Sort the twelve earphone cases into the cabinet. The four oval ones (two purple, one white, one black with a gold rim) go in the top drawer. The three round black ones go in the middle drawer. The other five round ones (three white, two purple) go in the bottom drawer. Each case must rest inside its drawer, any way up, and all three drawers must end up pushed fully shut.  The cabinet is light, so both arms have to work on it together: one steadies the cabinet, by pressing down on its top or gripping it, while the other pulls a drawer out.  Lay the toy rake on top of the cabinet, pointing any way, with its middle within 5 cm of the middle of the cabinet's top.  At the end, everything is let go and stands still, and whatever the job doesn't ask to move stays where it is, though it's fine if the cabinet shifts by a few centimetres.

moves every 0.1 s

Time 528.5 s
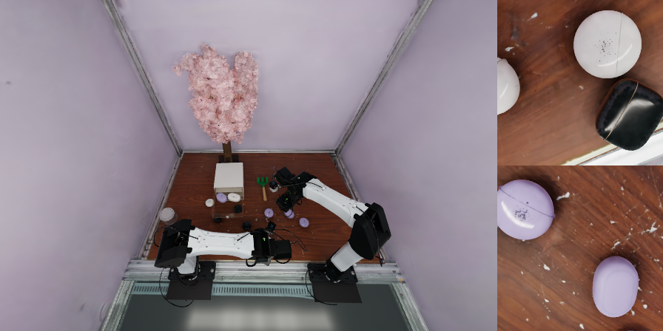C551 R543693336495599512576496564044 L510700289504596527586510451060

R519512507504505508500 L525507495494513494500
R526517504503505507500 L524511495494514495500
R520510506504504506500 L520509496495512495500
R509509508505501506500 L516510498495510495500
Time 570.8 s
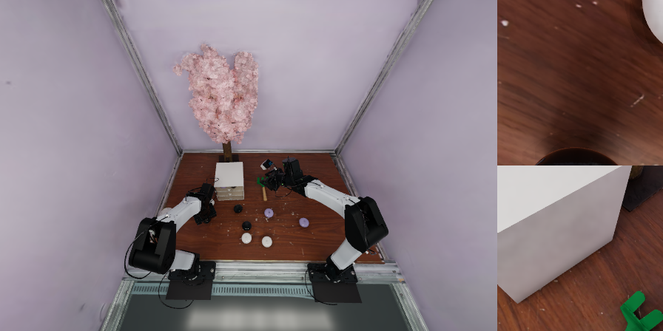C551 R518680369432557546556500583047 L442715330489599512586504550048

L497507506504502499490
L498507506504501499490
L498507506503501499490
L497507506503501499490
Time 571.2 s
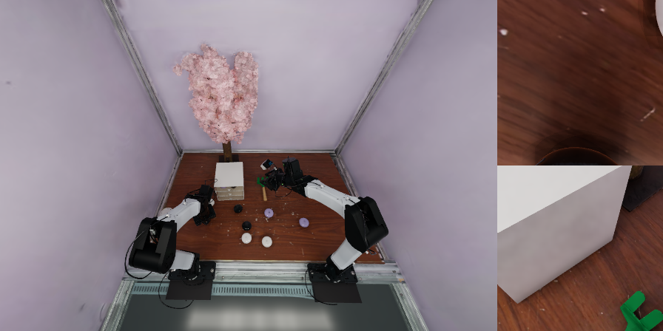C551 R518680369432557546556500583047 L441718330489599513586502550048

L497507506
L499504505
L500502505
L501500504
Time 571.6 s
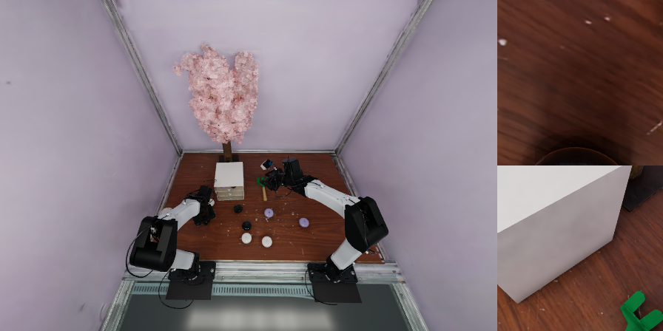C551 R518680369432557546556500583047 L441719331490598514587502550048

L501500503
L501500503
L501500503
L501500503
L501500502
L501500502
hold
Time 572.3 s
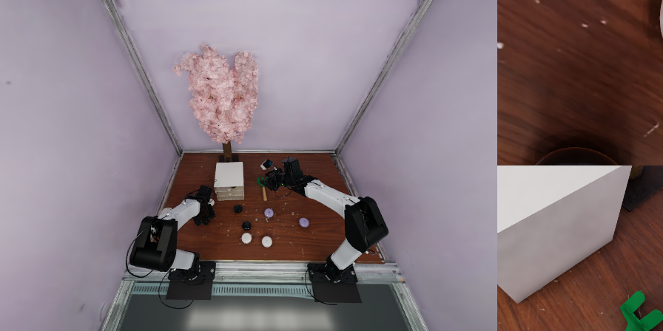C551 R518680369432557546556500583047 L441719331490598515587501550048

hold
hold
L500500501501500500514
L500499501501500500514
L499477500505504501511
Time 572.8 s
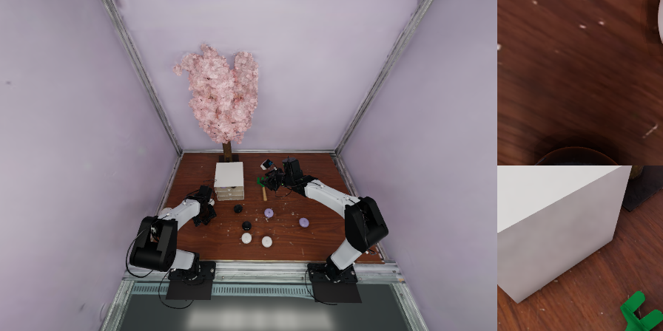C551 R518680369432557546556500583047 L441719332490598516587501549061

L499455499510509502500
L512440503516513504500
L525436508518515505500
L536454508515515507500
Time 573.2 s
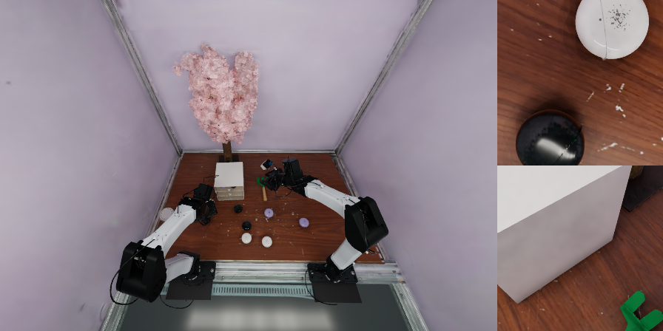C551 R518680369432557546556500583047 L447703333493594534593494535061

L536470507512511507500
L533480507511507507500
L534483511513504505500
L536485516515504504500
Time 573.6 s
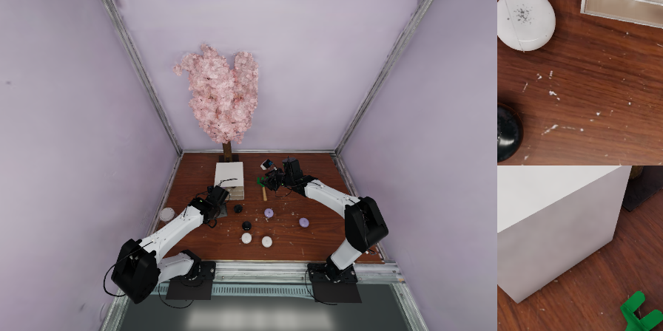C551 R518680369432557546556500583047 L460699333494590542598497520061

L540486519516504502500
L531486519515502500500
L533489519515502499500
L536494517516503499500
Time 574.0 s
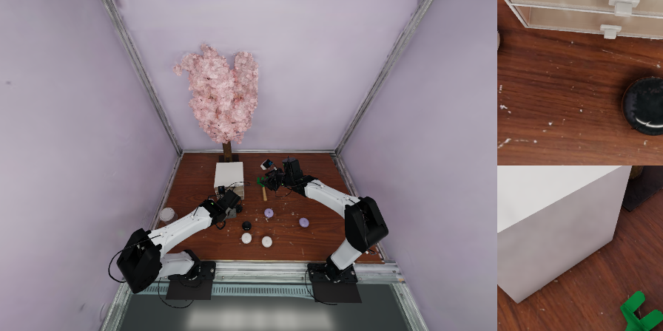C551 R518680369432557546556500583047 L471699335496586551599499511061

L540499515515505499500
L534499514513504498500
L521504512511502499500
L512507509509501500500
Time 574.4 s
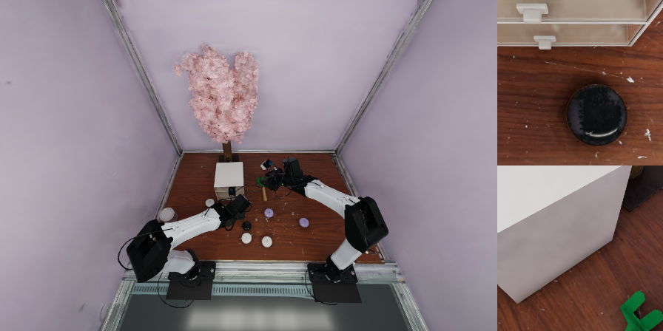C551 R518680369432557546556500583047 L480702336500582558600498503061

L507510506508501501500
L506508505507501501500
L506505505507501501500
L506503506506501501500
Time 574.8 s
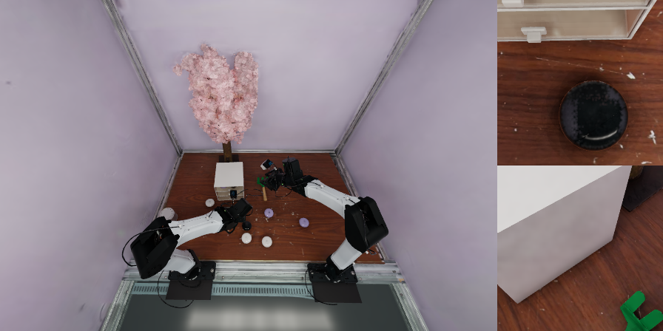C551 R518680369432557546556500583047 L481707336500580560600499501061

L505503505506501501500
L505503505505501501500
L504504504505501501500
L504502504505501501500
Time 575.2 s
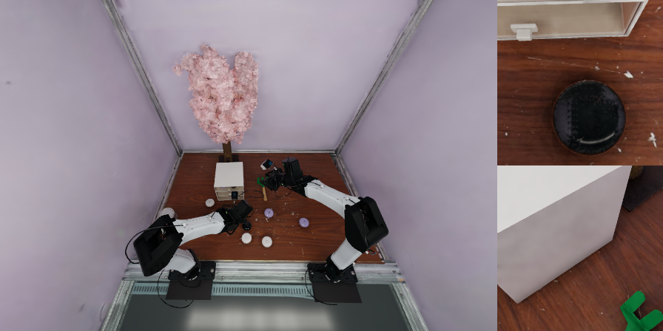C551 R518680369432557546556500583047 L482709336500580561600500500061

L503499503505501501500
L503497504504500501500
L502496504504500501500
L502496504504500501500
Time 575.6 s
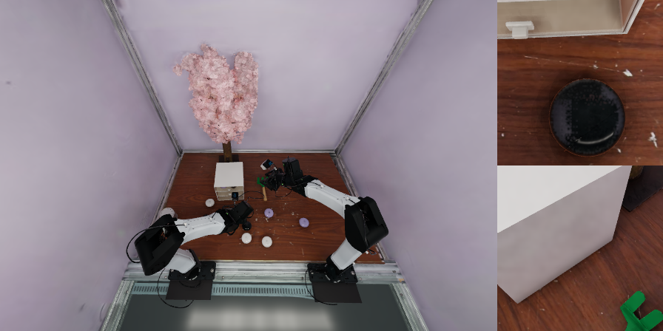C551 R518680369432557546556500583047 L482710336500579561600500499061

L502495504504500501500
L502495503504499501500
L501496503503499501500
L501496503503499501500
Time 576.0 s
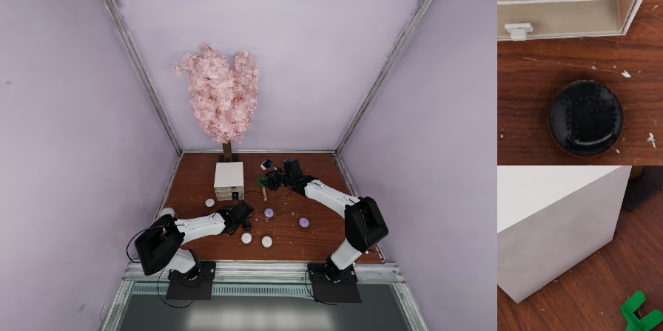C551 R518680369432557546556500583047 L482710336500579562600500499061

L501496503503499500500
L501496503503499500500
L501496503503499500500
L501496503503499500500
L501496503503499500500
L501496503503499500500
L501497503
L501497502
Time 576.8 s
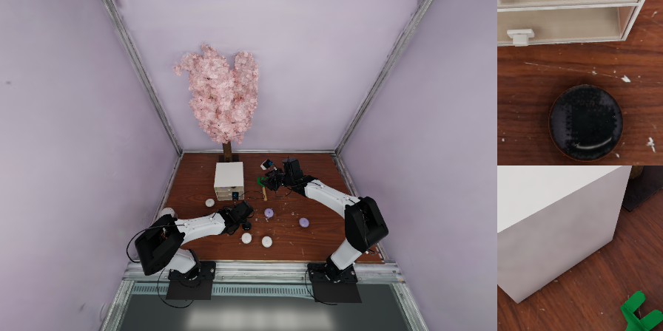C551 R518680369432557546556500583047 L482709337500578563600501499061

L501498501
L501498501
L501498501
L501499501
L501499501
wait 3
L501498501
L502498503502500500500
L503497504
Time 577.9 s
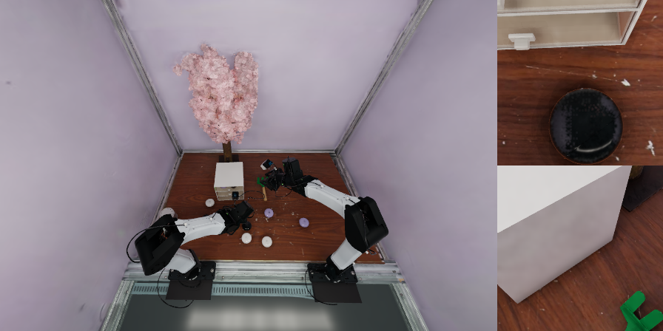C551 R518680369432557546556500583047 L483709337500577564600501500061

L503498503
L502498502
L502498502
L502498502
L502498502
L502498501
L502498501
L502498501
L502498501
L502498501
L502498501
L502498502
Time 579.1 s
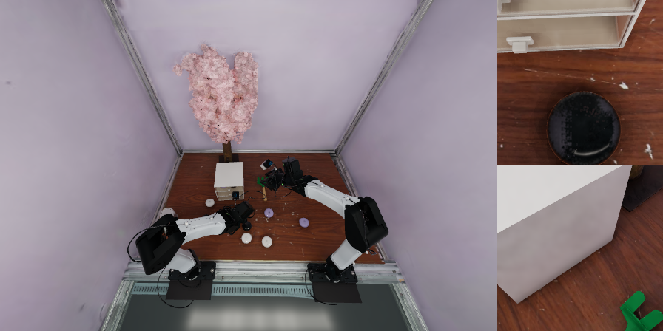C551 R518680369432557546556500583047 L483709338499576565600501500061

L501498501
hold
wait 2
L500503511500500499509
L500507519500500499509
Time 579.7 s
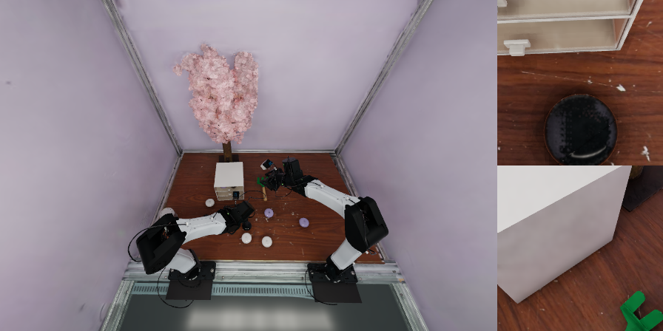C551 R518680369432557546556500583047 L483709339499576565600501500068

L501507519500501499505
L503511515
L505513509500502498500
L505516508500502498500
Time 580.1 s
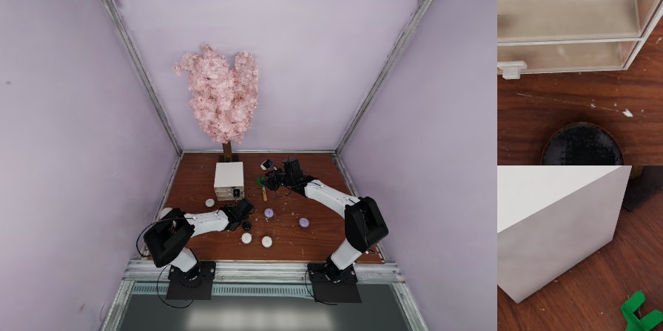C551 R518680369432557546556500583047 L484713343498575566600502500070

L502516506
L500515504
L498515502
L498515501
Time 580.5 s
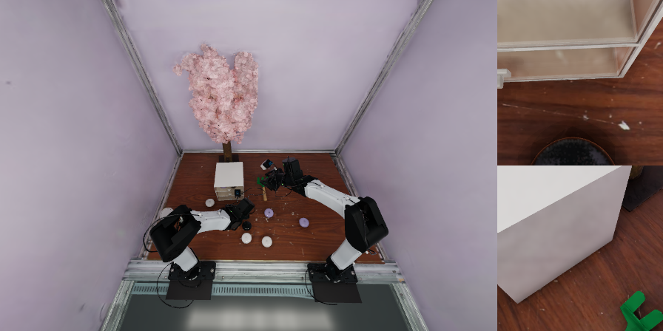C551 R518680369432557546556500583047 L484715345499575567600501500070

L498515500498501499500
L497515500497501499500
L497513499497501499500
L496511498497501499500
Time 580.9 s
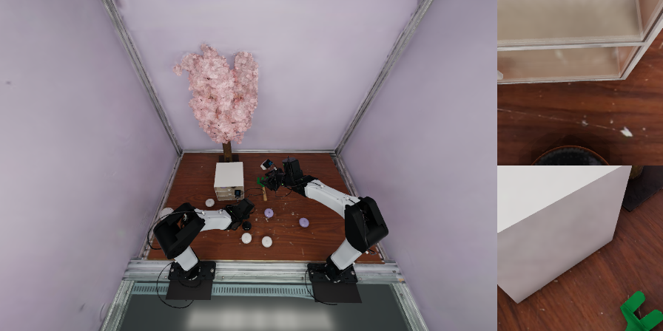C551 R518680369432557546556500583047 L485718346499575567600501500070

L497509497
L496509496
L496508496497501500500
L496509496497501500500
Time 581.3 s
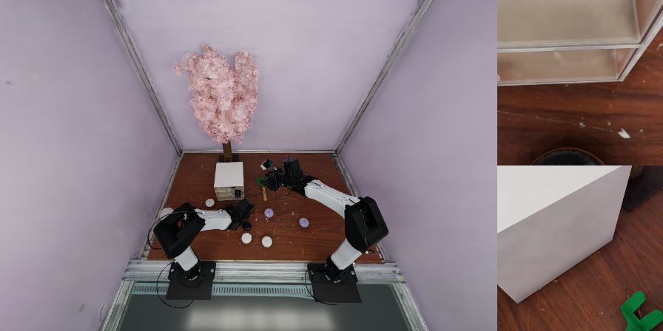C551 R518680369432557546556500583047 L485718347500574567600500500070

L495509496497501500500
L495509496497501500500
L495509496497501500500
L495509496497501500500
L496508496497501500500
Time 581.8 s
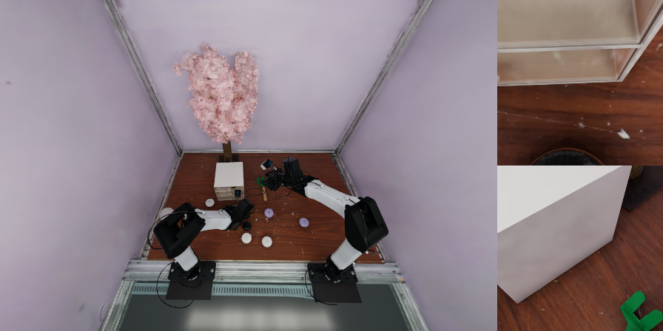C551 R518680369432557546556500583047 L485718347500574567600500500070

L495508496497501500500
L495508496497501500500
L495509496497501500500
L494511495497501500500
L493512494497501500500
L493512494496501500500
L495510495496500500500
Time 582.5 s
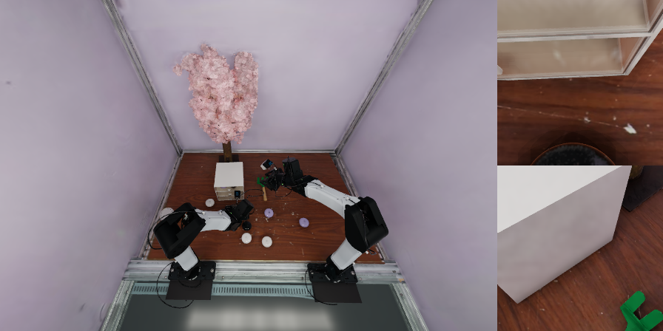C551 R518680369432557546556500583047 L484719346500574567600500500070

L496509496497500500500
L496508496497500500500
L496508496
L496507497
L496507497
L496507497
L496507497
L496507497
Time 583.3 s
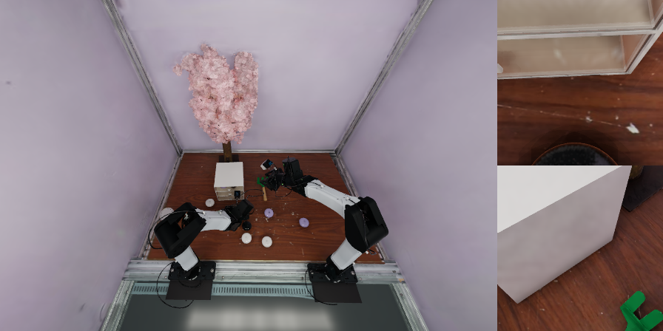C551 R518680369432557546556500583047 L484719346500575566600500500070

L497506497
L498505497
L499503498
L499502498
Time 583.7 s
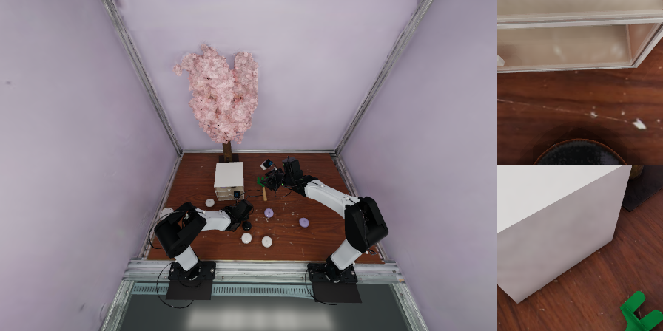C551 R518680369432557546556500583047 L483720345500576565600500500070

L499502499
L499502499
hold
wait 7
L500499500500500500493
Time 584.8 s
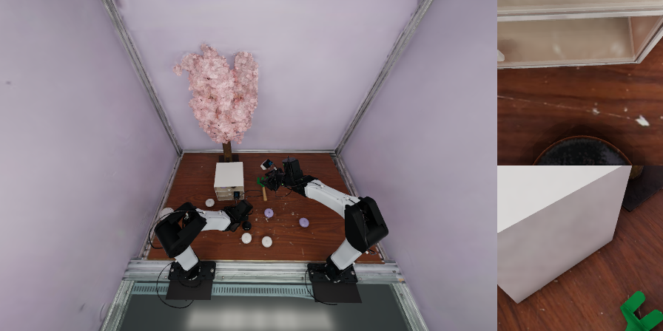C551 R518680369432557546556500583047 L483721345500576565600500500069

L500500500500500500493
L500499500500500500486
L500499500500500500486
L500499500500500500486
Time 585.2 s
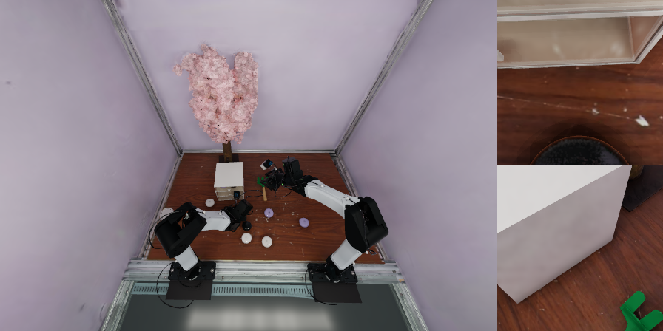C551 R518680369432557546556500583047 L483721345500576565600500500051

L500499500500500500486
L500499500500500500486
L500499500500500500486
L500483500503503497493
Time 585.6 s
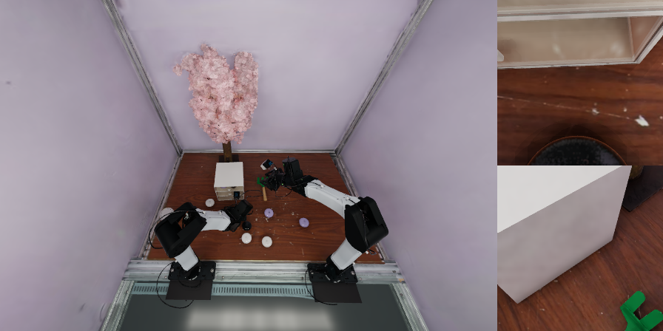C551 R518680369432557546556500583047 L483721345500576565600500499049

L500466501506506494493
L506454504511511490493
L514449509515515487490
L528472510513518491490
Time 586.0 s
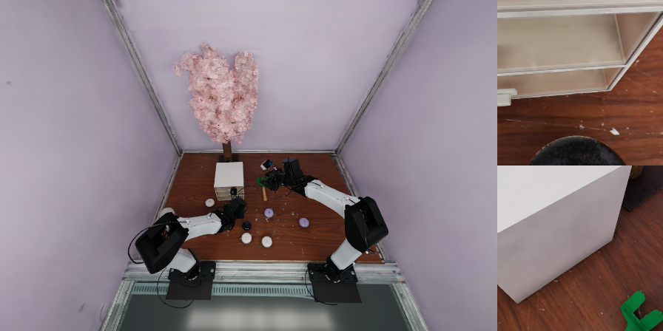C551 R518680369432557546556500583047 L484709346513569571599490491049

L540492511510519495490
L546502511508519497490
L546505510504518500490
L546499511503516501490
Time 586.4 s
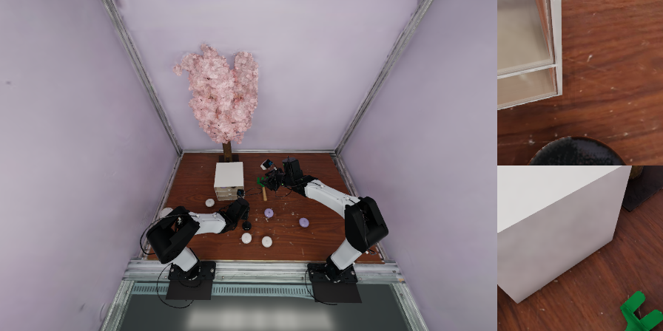C551 R518680369432557546556500583047 L492715347523569569597493475049

L544494512503514501490
L538495510502512501490
L526496505502509501490
L518500503500507502490
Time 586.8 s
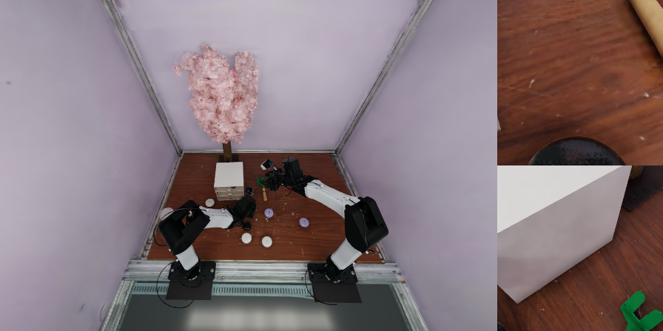C551 R518680369432557546556500583047 L500716350527570566594495466049

L513502501499507503490
L512504501498506503490
L510505501497506504490
L509505501497506504490
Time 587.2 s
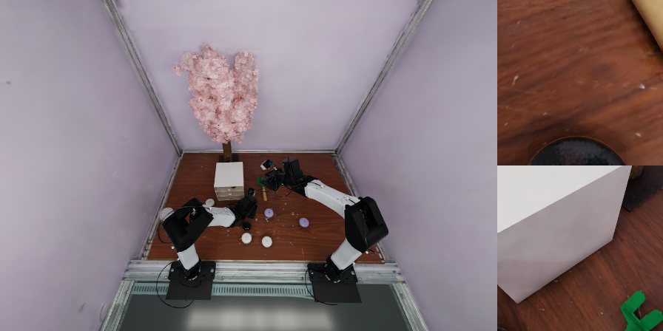C551 R518680369432557546556500583047 L502719350527573563593498462049

L509505501497506504490
L509505501497505503490
L507502501498504502490
L507499502500503501490
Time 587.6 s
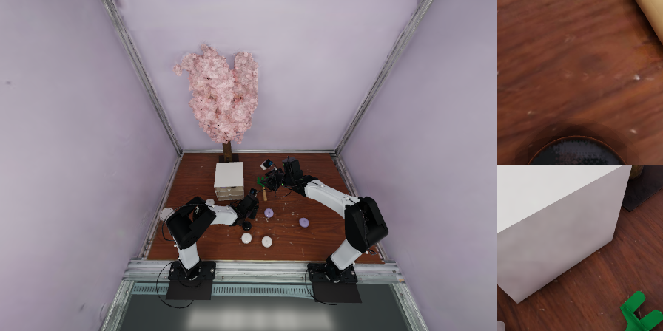C551 R518680369432557546556500583047 L503721349527576559591500459049

L505498502
L505497502
L505498502
L505498502
L505498502
L505498502
L505498502
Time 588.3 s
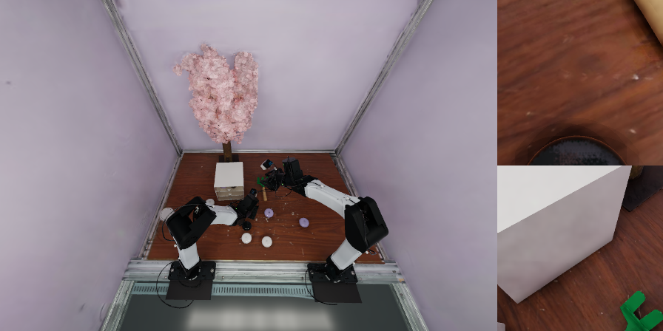C551 R518680369432557546556500583047 L503721349527576559591500458049

L505498502
L504498501
L503498501
L502498500
L502498500
L502498500
L502498500
L502498500
L502498500
L502498500
L502498501
L501498501
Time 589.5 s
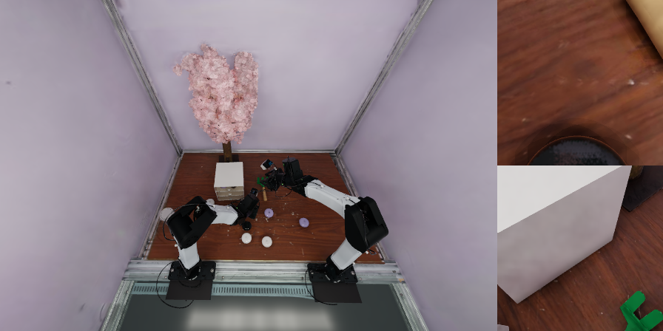C551 R518680369432557546556500583047 L504721350527576559591501458049

L501498501
hold
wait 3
R488497508499499499500 L500499501500500500514
R475494515498498499500 L500499500500500500514
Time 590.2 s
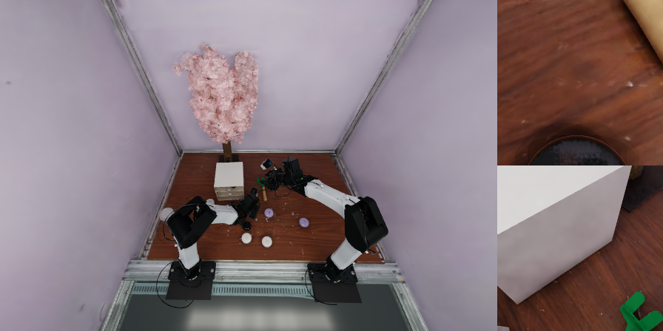C551 R517679370432557546556500583047 L504720350527576559591500458056

R474494517 L500499500500500500511
R469497515497498498500 L500488499503497494500
R468501513495498497500 L500476500507495489500
R473502511495499498500 L499475500508495489500
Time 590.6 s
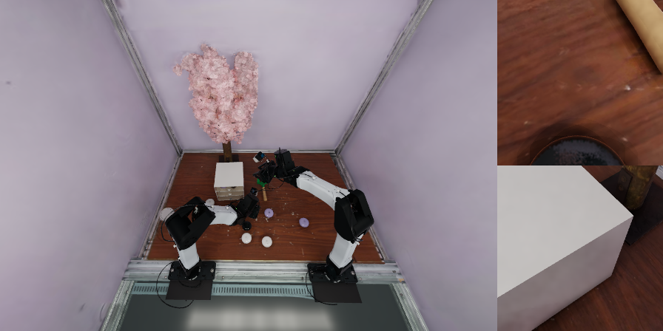C551 R507674377430556545554499584047 L504718350529574561591498459062

R472502512496499498500 L496465500510491486500
R471503512495499497500 L492459501512488484500
R475504511496499498500 L491466500509489487500
R475505508496499498500 L480470499509486490500
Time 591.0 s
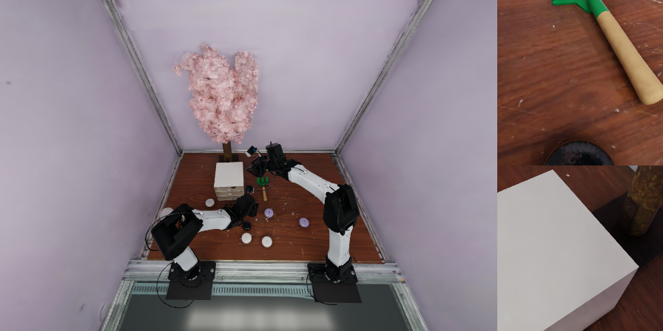C551 R499672382429556543552499586047 L502707350533564569593490465062

R478508506496499497500 L470476497507484493500
R473505510496499498500 L459480492507482495500
R470508511497499498500 L453482492505480499500
R469511511497499498500 L449487491503477504500
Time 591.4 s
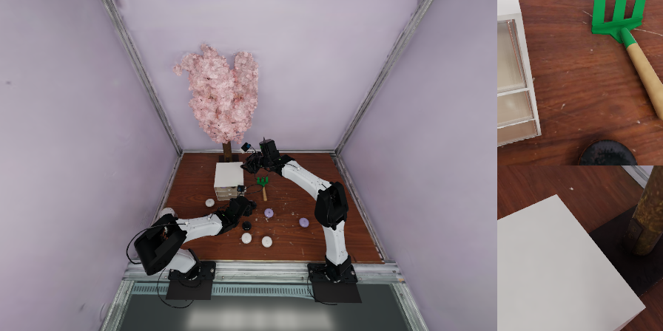C551 R491669386428556542550499587047 L493699348526557578597488477062

R475514508497499497500 L454495492501480506500
R475522509497499497500 L455503495499479509500
R475528510497498498500 L455507500499479510500
R478531510498499498500 L459510509499483509500
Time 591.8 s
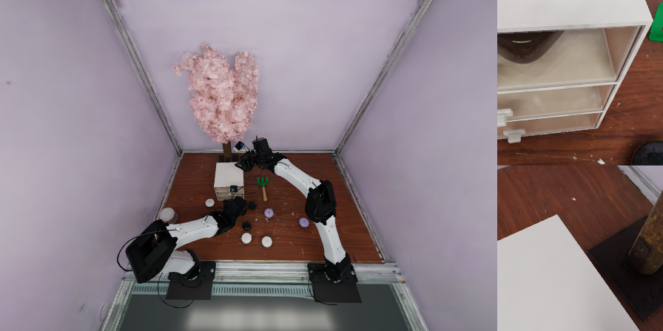C551 R484672391428556541549499587047 L483698348509558581600494493062

R482531507497499498500 L464509517500486506500
R486526503 L471509520501490504500
R487517504500499499500 L480506518502494503500
R489512502 L489501515503497501500
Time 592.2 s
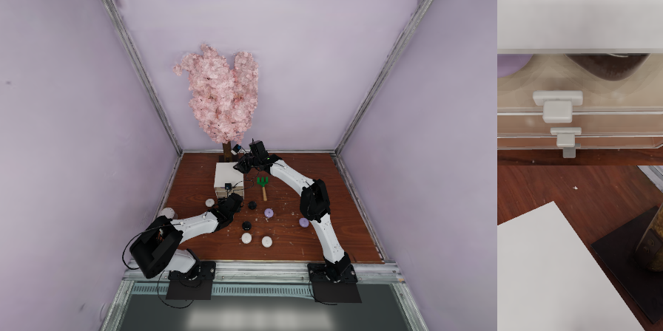C551 R482679392428558539548500588047 L474702353498560580600500503062

R490512501 L494501513503498500500
R491513501 L497502511
R491514501 L499503511
R492517500 L499502511
